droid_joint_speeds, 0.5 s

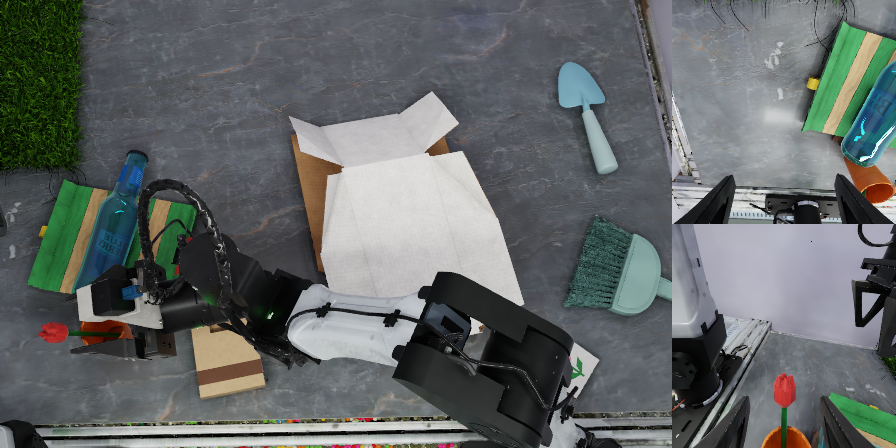R joints 64 119 65 44 -36 -11, 156 231 141, -17 98 -14, 98 18 9, 55. L joints 15 90 79 -79 0 10, 265 374 147, 0 0 -100, 8 -100 0, 76. Camera 0 -2 850, 36 -6 -93, -2 -100 5

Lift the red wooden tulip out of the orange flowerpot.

[0.06, 0.13, 0.18, -0.06, 0.07, 0.01, 0.41, 0.00, 0.00, 0.00, 0.00, 0.00, 0.00, 0.18]
